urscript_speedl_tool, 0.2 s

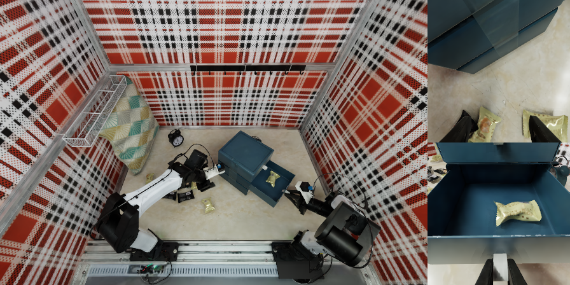R 350 784 338, -70 37 61, 66 1 75, 13. L -15 762 401, 48 83 29, 31 15 -94, 60. Camera 895, 0 77 64, 100 0 0

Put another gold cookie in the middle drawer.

speedl(in_tool([0.000, 0.000, 0.000, 0.00, 0.00, 0.00]), a=5) # right
rq_move(255) # right
speedl(in_tool([-0.124, -0.076, -0.007, -0.27, -0.06, 0.16]), a=5) # left
rq_move(81) # left
